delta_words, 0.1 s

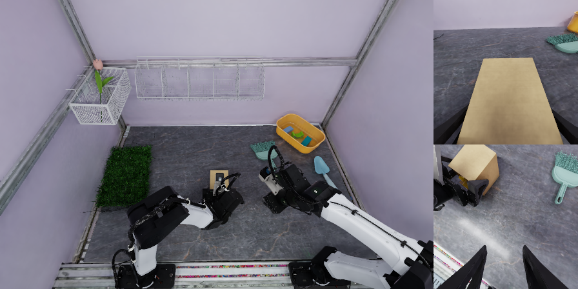R 198 738 355, -29 87 39, 81 0 59, 55. L 8 830 447, -2 48 88, 100 3 1, 90. Camera 878, 0 77 64, 100 0 0

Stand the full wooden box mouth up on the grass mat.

R right 0 open 1 L right 2 up 2 away 1 tipaway 0 open 1
